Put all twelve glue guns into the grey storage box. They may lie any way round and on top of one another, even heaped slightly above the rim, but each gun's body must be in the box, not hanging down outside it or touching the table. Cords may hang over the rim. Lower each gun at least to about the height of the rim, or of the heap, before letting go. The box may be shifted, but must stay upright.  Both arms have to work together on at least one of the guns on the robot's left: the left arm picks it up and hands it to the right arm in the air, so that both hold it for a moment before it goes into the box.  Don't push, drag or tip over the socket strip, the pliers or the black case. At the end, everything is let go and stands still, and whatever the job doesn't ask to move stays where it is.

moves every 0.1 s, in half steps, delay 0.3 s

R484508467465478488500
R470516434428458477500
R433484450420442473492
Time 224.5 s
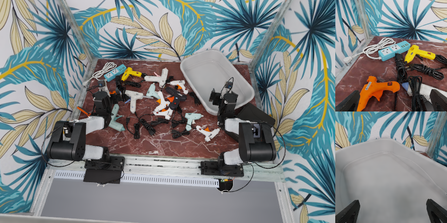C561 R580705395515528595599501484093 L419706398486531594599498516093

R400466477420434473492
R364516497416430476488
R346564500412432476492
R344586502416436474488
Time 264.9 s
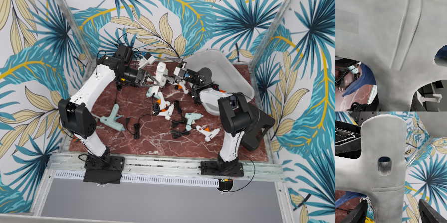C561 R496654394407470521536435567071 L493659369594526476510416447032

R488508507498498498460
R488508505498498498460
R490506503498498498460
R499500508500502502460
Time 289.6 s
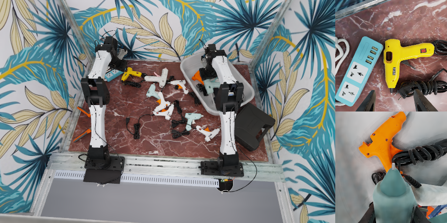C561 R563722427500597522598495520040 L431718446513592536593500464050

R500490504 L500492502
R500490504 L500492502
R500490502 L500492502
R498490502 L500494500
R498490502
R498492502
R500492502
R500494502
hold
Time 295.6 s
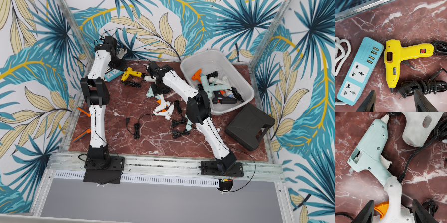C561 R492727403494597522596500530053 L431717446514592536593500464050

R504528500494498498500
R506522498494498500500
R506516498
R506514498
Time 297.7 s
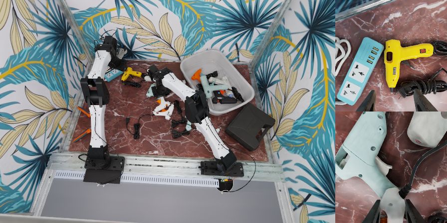C561 R492734404494598518595500531031 L431717446514592536593500464050

R500498502500500500472
R500462502506500504490
R500424500511500507490
R500376504519500513490
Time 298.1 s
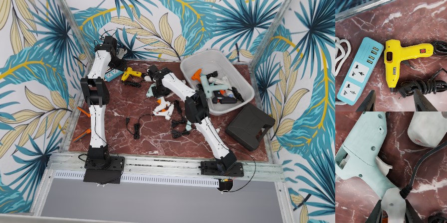C561 R492734404494598518595500531029 L431717446514592536593500464050

R499328510529502520490
R507284514538504528490
R515266513544506531490
R531270510546510531490
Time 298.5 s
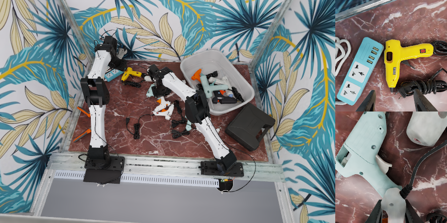C561 R493733403494598518595500531029 L431717446514592536593500464050

R543282509546512531490
R559296508544514527490
R571302507544514525490
R596320504541516517490
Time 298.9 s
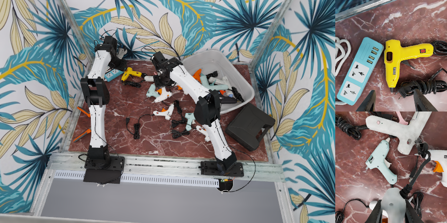C561 R495702404482592535595507530029 L431717446514592536593500464050

R620338500537516512490
R644372496528516502490
R658400493522516495490
R665436487511514489490
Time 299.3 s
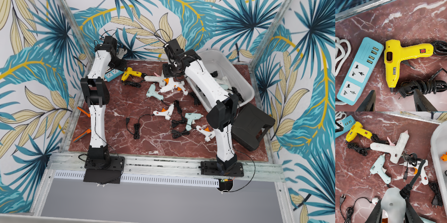C561 R507679404477584549596512525029 L431717446514592536593500464050

R665456481505512486490
R665466477501510486490
R661466475501508486490
R659462477503506488490
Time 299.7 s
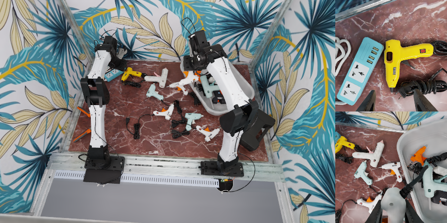C561 R533668405485582556599508514029 L431717446514592536593500464050

R655458482505506490490
R648476490505508492490
R638492497505510492490
R598538499500506494490
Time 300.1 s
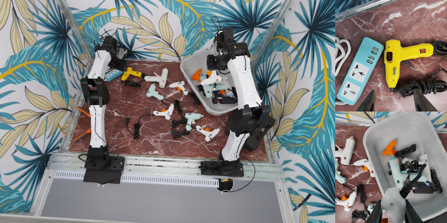C561 R563669404498585552600501504029 L431717446514592536593500464050

R562586502492504499490
R522620503488500501490
R501620508492498503490
R497618516494498502490
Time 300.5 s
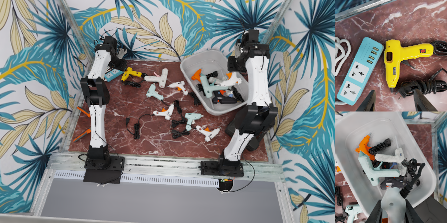C561 R587675402506589546600497494029 L431717446514592536593500464050

R497624514492500505490
R497634514488500505490
R495642508484502505490
R494628502484502505490
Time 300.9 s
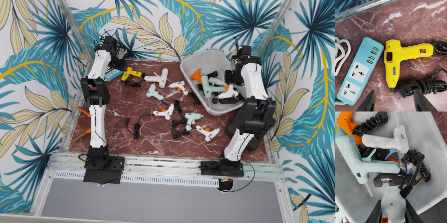C561 R588699400504594533600498494029 L431717446514592536593500464050

R496612500486502503490
R498566498492502501490
R500530500
R500512500
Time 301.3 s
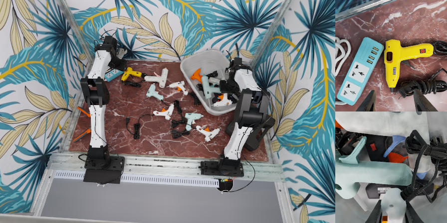C561 R588720400502597522600500494028 L431717446514592536593500464050

R500512498
R500512498
R500512498
R498512496
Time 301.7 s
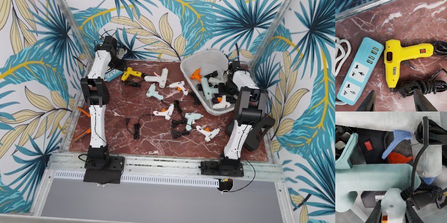C561 R588726400501598519600500494028 L431717446514592536593500464050

R498512496
R497510492
R497510490
R497510488
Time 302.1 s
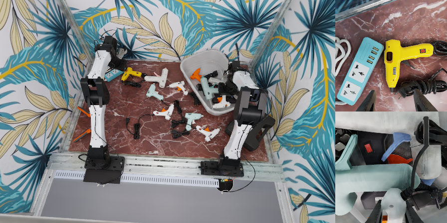C561 R588727401501598521600500494028 L431717446514592536593500464050

R497510488
R497510488496500500527
R497510488496500500527
R497508488496500500523
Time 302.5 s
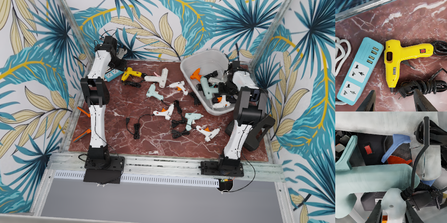C561 R588727401501598521600500494028 L431717446514592536593500464050

R500494498
R500484504
R500484504
R499450486496502498500
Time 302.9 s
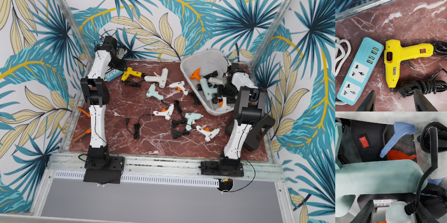C561 R587730399501598518600501494054 L431717446514592536593500464050

R498416466488502499500
R499364480496508494500
R500322498507512491500
R459326523521512487500
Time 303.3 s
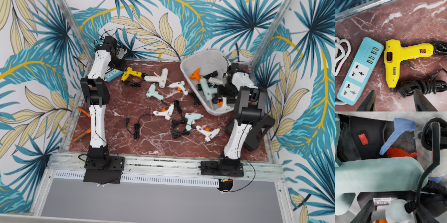C561 R587730398501599517600500493054 L431717446514592536593500464050

R420350533527510484500
R376418530523508484500
R356466532519510487500
R358494536521514489500
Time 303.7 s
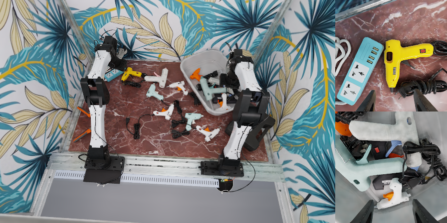C561 R584706402506597522599496489054 L431717446514592536593500464050

R363500549527516490500
R366506561534518494500
R362504567538518497500
R360502571540518501500
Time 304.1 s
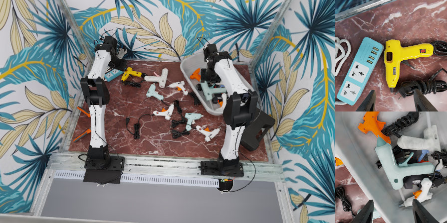C561 R558699406511594531599491492054 L431717446514592536593500464050

R357502576542516505500
R358512572541514507500
R360524567539514509500
R368540561533512510500
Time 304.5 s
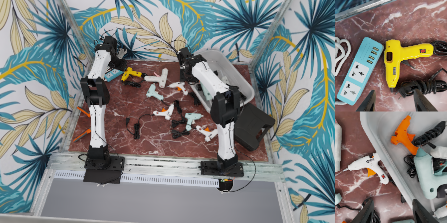C561 R535703411514590542599490489054 L431717446514592536593500464050

R373550557531510510500
R399544549527508510500
R421532543523508509500
R456508535518508507500
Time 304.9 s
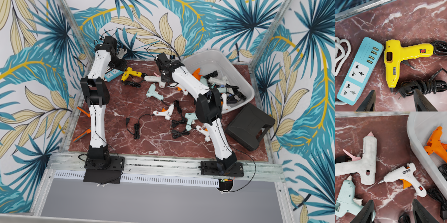C561 R507710420511582556599496486054 L431717446514592536593500464050

R484488531516508505500
R501484520510506501500
R503484520510506501500
R503486518508504501500
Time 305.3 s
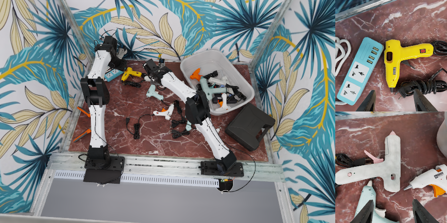C561 R494718424508579561599501485054 L431717446514592536593500464050

R505494516506504500500
R505498512506504500500
R503498510
R504500506
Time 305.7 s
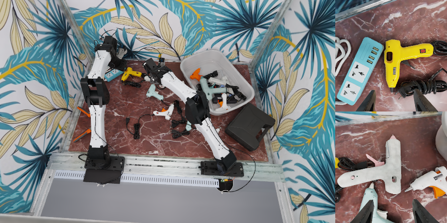C561 R494716424508578562599502484054 L431717446514592536593500464050

R502504504
R502506500
R502506498
R502506498
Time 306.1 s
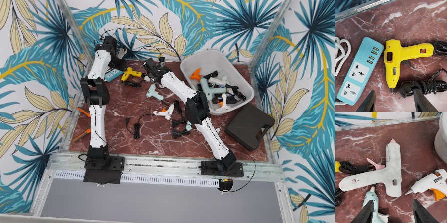C561 R494715426509576565599502483054 L431717446514592536593500464050

R502506498
R500504498
R500504498
hold
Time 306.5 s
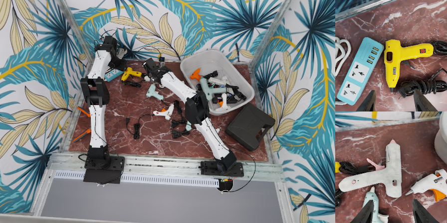C561 R494715426509576565599502483054 L431717446514592536593500464050

hold
R501528514500498500500
R500550530502496502500
R504582536498496500500
R506602534494496498500
R500594524492494499500
R493576513494492498500
R487552511496492500500
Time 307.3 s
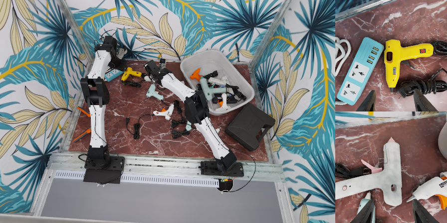C561 R495724430511576565598502482054 L431717446514592536593500464050

R486542507496494500500
R488526507496494502500
R488510505498494502500
R490500501498494502500
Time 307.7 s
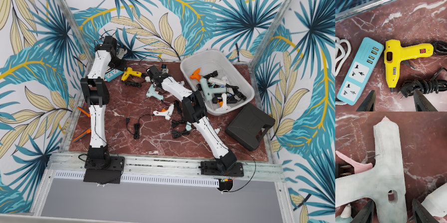C561 R497738432513578561598498482054 L431717446514592536593500464050

R490502499498494502500
R492502501498494502500
R492502499496494502500
R492502497496496502500
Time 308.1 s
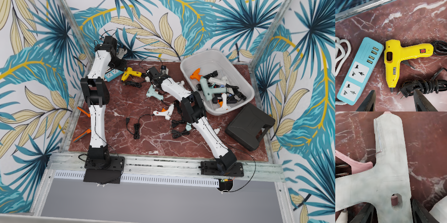C561 R497740432513578562598498482054 L431717446514592536593500464050

R494502498
hold
hold
hold
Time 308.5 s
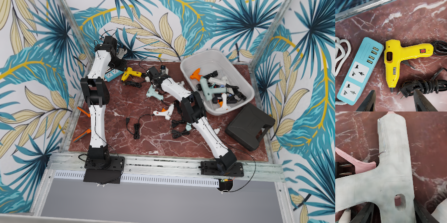C561 R496740433511578562599499483054 L431717446514592536593500464050

hold
hold
hold
R502500500500500498460
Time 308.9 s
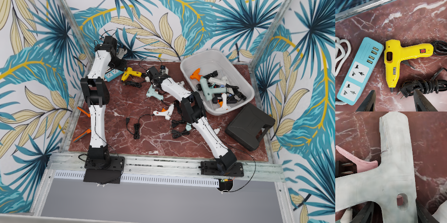C561 R495740432510579561599500484054 L431717446514592536593500464050

R502500500500500498460
R502500500502500498460
R502500502502500500460
R502500502502500500460
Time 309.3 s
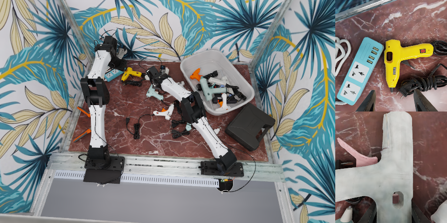C561 R495740432510579560599499484040 L431717446514592536593500464050

R504464500504500500490
R504430496506500502490
R506380500512500505490
R506330506521502511490
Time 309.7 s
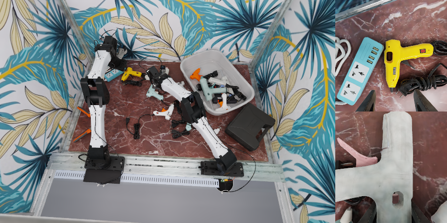C561 R495740432510579561599499484040 L431717446514592536593500464050

R513280515531502518490
R518240525542504525490
R538224524546506527490
R558230524548508527490
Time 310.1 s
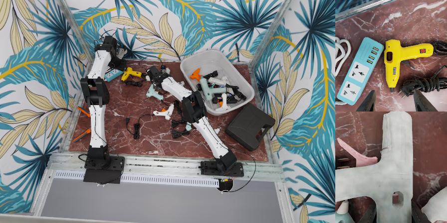C561 R497738430512580558599496485040 L431717446514592536593500464050

R593268516539508519490
R617302512531508514490
R637340507523506511490
R644362502516504507490
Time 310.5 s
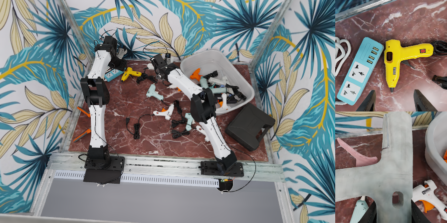C561 R504709430508574567599504484040 L431717446514592536593500464050

R648382494510502505490
R646390492510500503490
R643398486508498503490
R643404484506496504490
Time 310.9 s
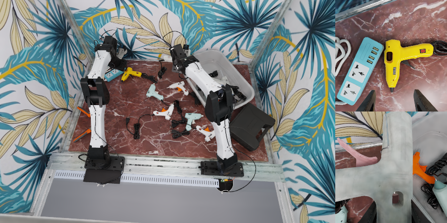C561 R529697430513574566598502478040 L431717446514592536593500464050

R643406484506496504490
R643408484506496504490
R644402490512498505490
R646394500518500505490
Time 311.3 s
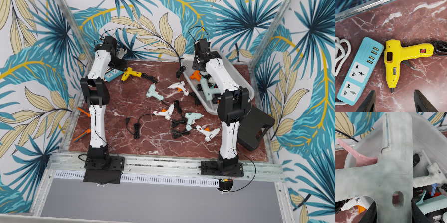C561 R557693428518579559597498474040 L431717446514592536593500464050

R630412521526504502490
R615436540532510500490
R530496554530504500490
R454546567528498502490
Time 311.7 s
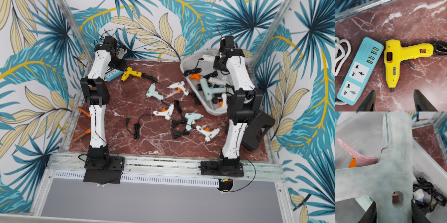C561 R584692425520583552595496469040 L431717446514592536593500464050

R404586571524492502490
R393596575526494504490
R422602559522496501490
R452626535512502501490
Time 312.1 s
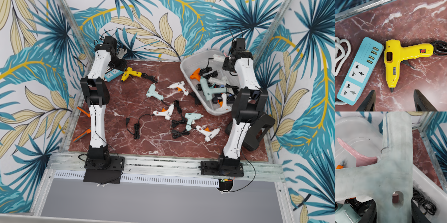C561 R593698428523581553594497465040 L431717446514592536593500464050

R483608519510504499490
R497574514512506499490
R503536510508504497490
R504530500
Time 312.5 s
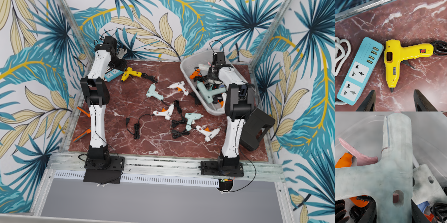C561 R578722432518581555596499470040 L431717446514592536593500464050

R505526492496504498490
R503524490496504498490
R503524490494504498490
R503524490494504498490
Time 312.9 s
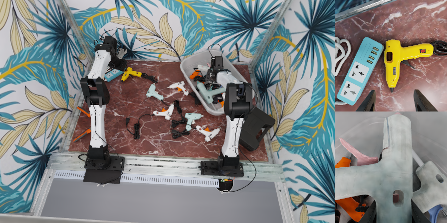C561 R578726435518578560595501469040 L431717446514592536593500464050

R505522488494504498490
R503522488494502498490
R503522488494502498490
R503522486492502499490
